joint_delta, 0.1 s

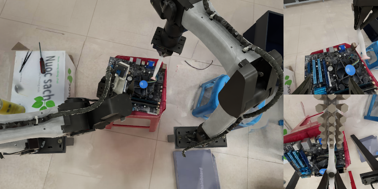R joints 28 106 93 -79 -3 49, 294 -148 600, -7 2 -100, -38 -93 0, 11. L joints -76 80 43 -6 -41 -33, 191 -7 612, 77 -39 -51, -44 -90 2, 60. Camera -6 -1 1219, 23 -10 -97, -3 -99 10

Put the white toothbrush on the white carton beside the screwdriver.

R583562592478509618489 L488518532471480495499
